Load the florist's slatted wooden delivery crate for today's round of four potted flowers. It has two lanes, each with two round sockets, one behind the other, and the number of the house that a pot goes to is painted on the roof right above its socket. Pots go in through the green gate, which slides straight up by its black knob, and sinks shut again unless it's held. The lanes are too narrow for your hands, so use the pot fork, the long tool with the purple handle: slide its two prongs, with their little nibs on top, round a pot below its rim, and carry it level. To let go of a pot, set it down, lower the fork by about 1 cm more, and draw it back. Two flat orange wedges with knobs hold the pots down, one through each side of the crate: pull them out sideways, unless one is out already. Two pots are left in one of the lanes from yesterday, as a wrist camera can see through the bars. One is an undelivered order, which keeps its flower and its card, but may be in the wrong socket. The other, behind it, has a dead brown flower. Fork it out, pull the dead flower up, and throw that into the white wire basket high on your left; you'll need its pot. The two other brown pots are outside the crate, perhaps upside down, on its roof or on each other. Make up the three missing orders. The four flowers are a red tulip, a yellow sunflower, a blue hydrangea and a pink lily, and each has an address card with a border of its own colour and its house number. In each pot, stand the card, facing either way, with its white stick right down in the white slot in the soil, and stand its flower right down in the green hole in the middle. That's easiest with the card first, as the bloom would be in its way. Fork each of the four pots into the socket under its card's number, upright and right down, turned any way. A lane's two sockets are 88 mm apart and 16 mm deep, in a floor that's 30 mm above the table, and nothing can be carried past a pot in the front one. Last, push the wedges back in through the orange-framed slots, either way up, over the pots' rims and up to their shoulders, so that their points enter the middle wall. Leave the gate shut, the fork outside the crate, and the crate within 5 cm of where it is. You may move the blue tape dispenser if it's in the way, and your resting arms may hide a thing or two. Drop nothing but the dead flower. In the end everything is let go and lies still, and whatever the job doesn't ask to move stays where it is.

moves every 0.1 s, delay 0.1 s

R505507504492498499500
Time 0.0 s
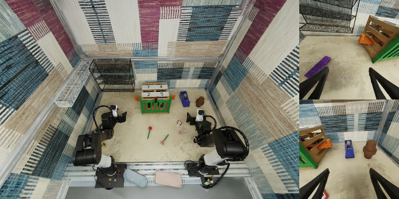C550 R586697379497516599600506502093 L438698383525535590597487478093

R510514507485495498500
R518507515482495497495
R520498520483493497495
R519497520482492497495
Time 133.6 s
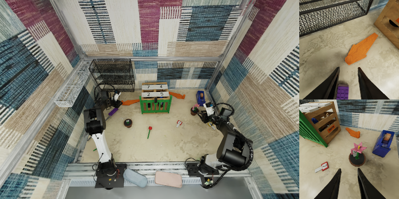C550 R594694376461553575591511539040 L428712418537571560587497451041

R487505476472522503507
R490501480473522502505
R492496484476522500507
R493495486477523500505
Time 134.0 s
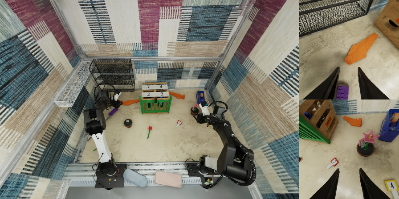C550 R587694370471570565596520521049 L428712418537571560587497451041

R493497486477523499507
R493498487477523499505
R493500488477522499506
R493504489477522499500
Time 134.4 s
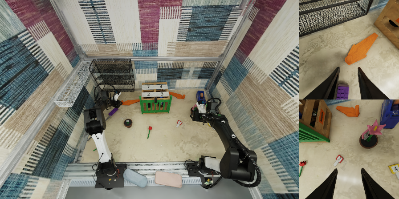C550 R581691367481582554598522502057 L428712418537571560587497451041

R492509490476522499505
R491509491477522499500
R491509493477522498500
R490509494477522498500
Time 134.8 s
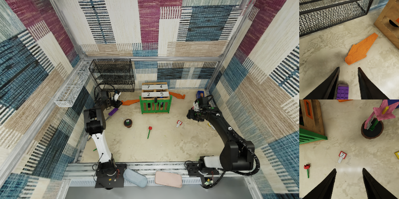C550 R575694366488592537596520481061 L428712418537571560587497451041

R489511495477522498500
R489513496478521498500
R488516497478521498500
R487518499477520497500
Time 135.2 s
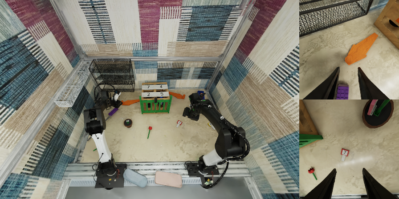C550 R569697367492598518591514462061 L428712418537571560587497451041

R486519504480518497500
R488518506484515497500
R491516506487513498500
R494511504490510498500
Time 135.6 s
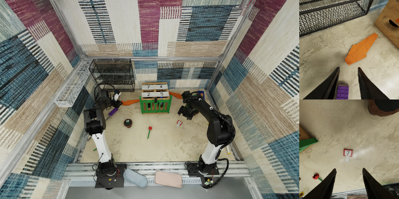C550 R564704371494600503585506448061 L428712418537571560587497451041

R497511500492507498500
R498511496493505498500
R500512494494503498500
R500513495494503498500
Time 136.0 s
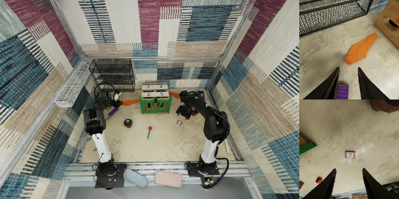C550 R562706372495600500583504444061 L428712418537571560587497451041

R500514495494502498500
R500515494494502498500
R500516494494502498500
R501514494494502499500
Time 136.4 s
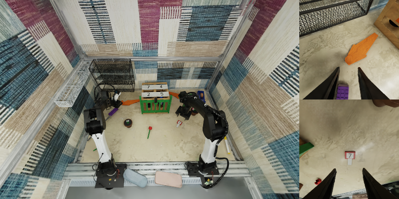C550 R562708372495600498582503443061 L428712418537571560587497451041

R501512494495502499500
R502510494495501499500
R503509494495501498500
R503508494496501498500
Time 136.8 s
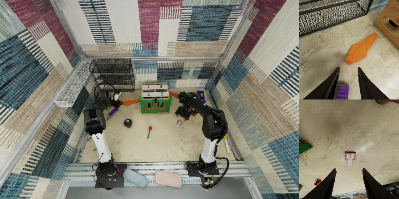C550 R561709372495600497582502443061 L428712418537571560587497451041

R503508494496501498500
R502507495496501498500
R501504496497501499500
R501502498
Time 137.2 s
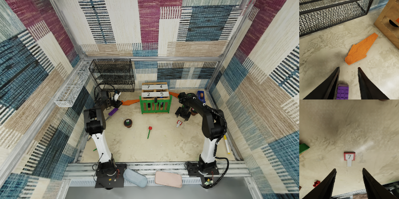C550 R562711371496600494581500442061 L428712418537571560587497451041

hold
R501498499
R501498499
hold
hold
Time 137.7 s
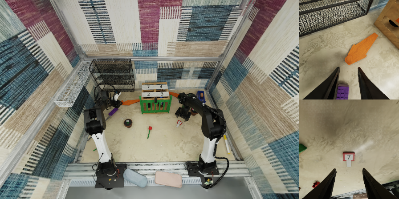C550 R562712371496600493581499442061 L428712418537571560587497451041

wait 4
R498507504502499500500
R497515506503499501500
R497523505503499500496
R497526503
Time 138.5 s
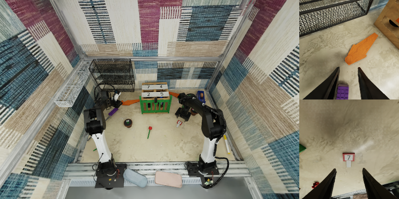C550 R562714371496600494581500442060 L428712418537571560587497451041

R496525502
R497522503
R498516503
R499514502501499500500
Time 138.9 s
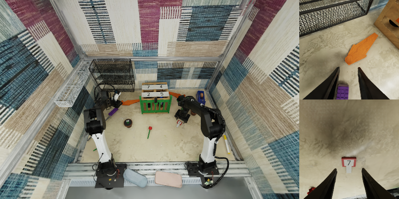C550 R561719371496600494582500442058 L428712418537571560587497451041

R499514501
R499515499499499499500
R499516498
R499517497
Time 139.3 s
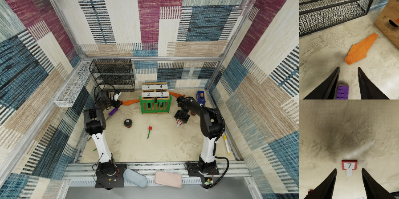C550 R561721371496600494582500442058 L428712418537571560587497451041

R500514497
R500511499
R499508500
R500507500
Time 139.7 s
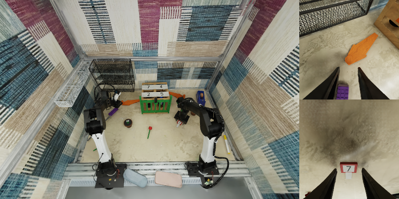C550 R561723370496600494582500442058 L428712418537571560587497451041

R500507499
R500507499
R500506499
R500504500
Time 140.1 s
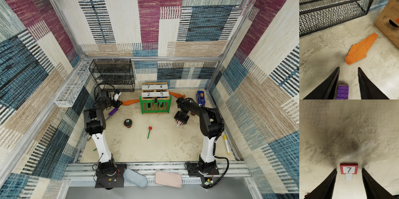C550 R561724370496600494582500443058 L428712418537571560587497451041

hold
hold
hold
R500500500499500500460
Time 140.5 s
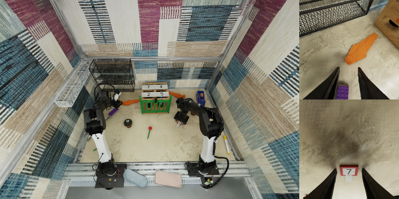C550 R561725370496600494582499443058 L428712418537571560587497451041

R500500500499500500460
R500500500499500500461
R500500501500500500464
R499500501500500500464
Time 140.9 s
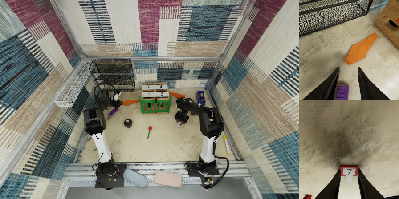C550 R561725370497600494582499443037 L428712418537571560587497451041

R499500501500500500464
R500488501503500500490
R500475500505500499490
R500468488509499498490
R500462475514498497490
R501459465517497498490
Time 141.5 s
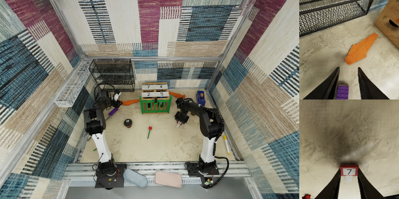C550 R561721366499600497583499445037 L428712418537571560587497451041

R501469477514499499490
R498474481516499498490
R495478479519498497490
R495481477517498497490
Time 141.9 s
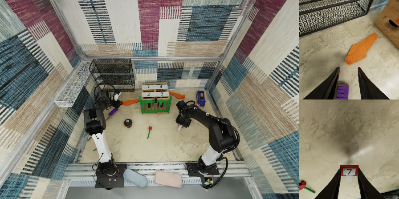C550 R560714356502600509586503449037 L428712418537571560587497451041

R490476483522498498490
R485476492526498499490
R478478493528497498490
R471476498529496498490
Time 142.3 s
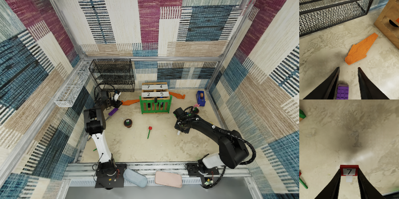C550 R554709347504596528591508459037 L428712418537571560587497451041

R466475506529498499490
R465476509529499499490
R475479510524501500490
R475481510522501501490
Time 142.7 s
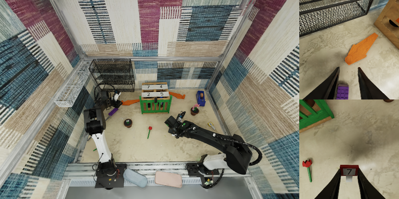C550 R541704346503587550595513472037 L428712418537571560587497451041

R471483508521500500490
R469484507520499500490
R462482505521497502490
R459477508522497504490
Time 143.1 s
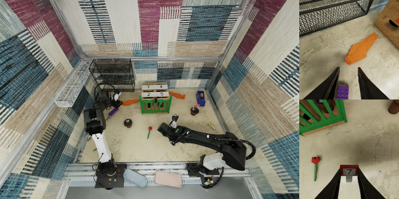C550 R532704345504579561597511479037 L428712418537571560587497451041

R457476508522497505490
R454477507522497505490
R454478507522496505490
R455478506521496505490
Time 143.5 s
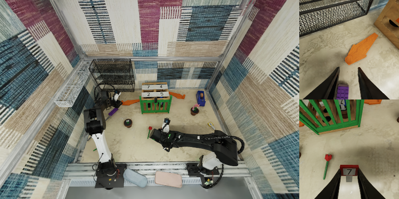C550 R518703344500568573599511490037 L428712418537571560587497451041

R454478508521495505490
R452477509521495505490
R453478510520495505490
R452478510520495504490
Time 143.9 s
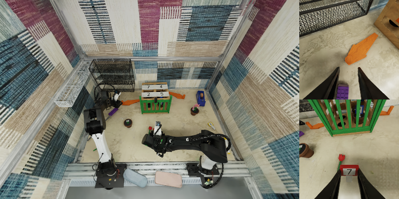C550 R504704344494556583599510500037 L428712418537571560587497451041

R452477510521494504490
R455476510519495504490
R454475509519495504490
R452473510519495505490
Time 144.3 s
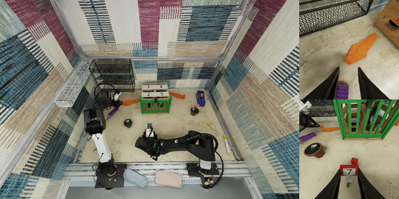C550 R491704346488544589599506510037 L428712418537571560587497451041

R456473508518496505490
R456473506518496505490
R455471505518496505490
R460471504516496506490
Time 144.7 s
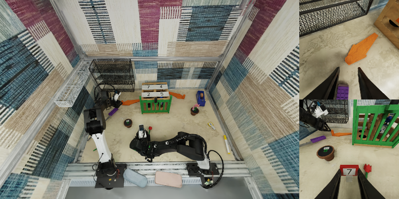C550 R478703347482531593598502518037 L428712418537571560587497451041

R463471502515497505490
R468471501514497505490
R469472500513498506490
R475474500511498506490
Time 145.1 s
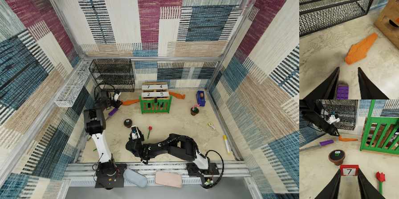C550 R467702347477520595597498524037 L428712418537571560587497451041

R479476500509499506490
R483478500507499506490
R485479500506499507490
R487481500505499507490
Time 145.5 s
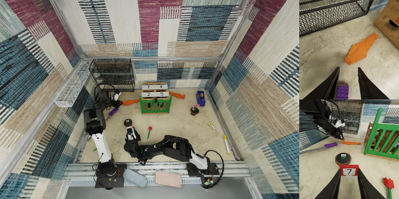C550 R462701347475514596597495526037 L428712418537571560587497451041

R488483500505499506490
R488483499505499506490
R488483499504499506490
R491483499503500507490
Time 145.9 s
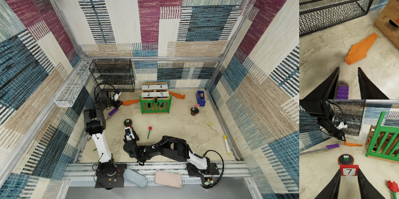C550 R459701347474511596596493527037 L428712418537571560587497451041

R494483500503500507490
R496483500502500507490
R497484500502500507490
R497485500501500507490
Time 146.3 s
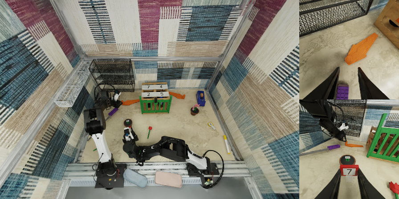C550 R458700347474510596596493527037 L428712418537571560587497451041

R497485500501500507490
R497487500501500506490
R498489500501500505490
R499492500
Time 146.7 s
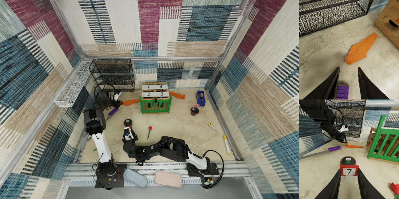C550 R457698347473508596596498527037 L428712418537571560587497451041

R500495500
R500497500
R500497500
R500498500
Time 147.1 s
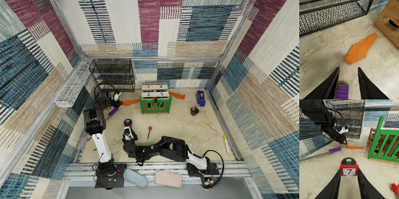C550 R457697347473507596596499527037 L428712418537571560587497451041

R500498500
R500498500
R500498500
R500498500
R500498500
R500498500
R500498500
hold
R496497512
R492496524500498499490
R489497536501498500490
R490504541
R492513535500499497490
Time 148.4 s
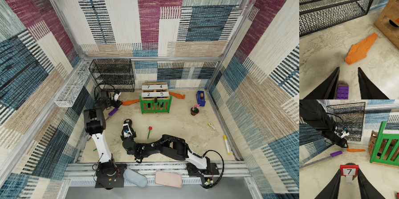C550 R455690355474504596596504526037 L428712418537571560587497451041

R491523527500498495490
R490529521499497494490
R490528517499497495490
R492526513499497495490
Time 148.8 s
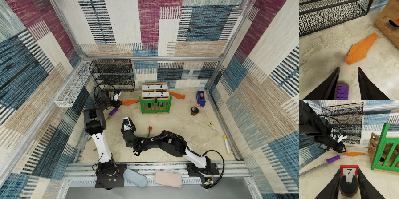C550 R453691362474503596596504526037 L428712418537571560587497451041

R495523513499498496490
R497523515499499496490
R497523515499500496490
R497524514499499496490
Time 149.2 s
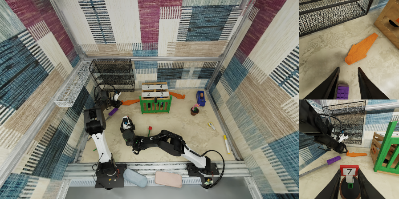C550 R452691365473502596596505527037 L428712418537571560587497451041

R497525513499499496490
R497525512499499496490
R497524510499499496490
R498523507498499496490
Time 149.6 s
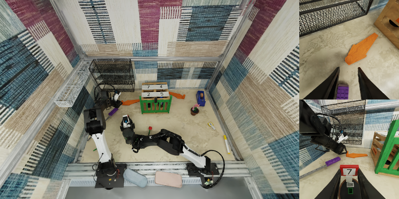C550 R451692368474502596596505526037 L428712418537571560587497451041

R499522505498499496490
R499522505498499496490
R499521505499499496490
R499521505499499496490
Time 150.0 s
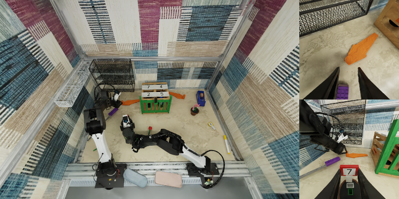C550 R451692368473502596596504526037 L428712418537571560587497451041

R500519504499499496490
R500513502
R500505501
hold
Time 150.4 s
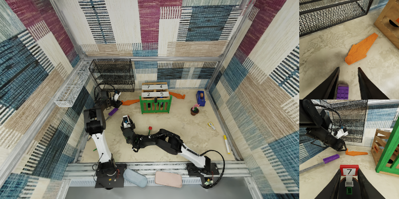C550 R451697369473504596596502527037 L428712418537571560587497451041

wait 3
R501505500
R501509500499500498490
R501513499
R501516499499500497490
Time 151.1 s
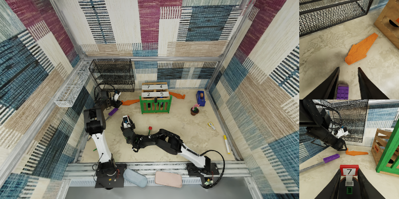C550 R451698369472505596596501527037 L428712418537571560587497451041

R501514499
R501513500
R501511499499501498490
R501510499
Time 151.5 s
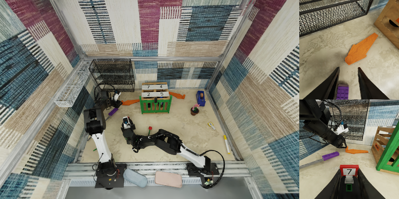C550 R451702369473506596596499528037 L428712418537571560587497451041

R501510499499500498490
R501511499
R501511499
R501510500
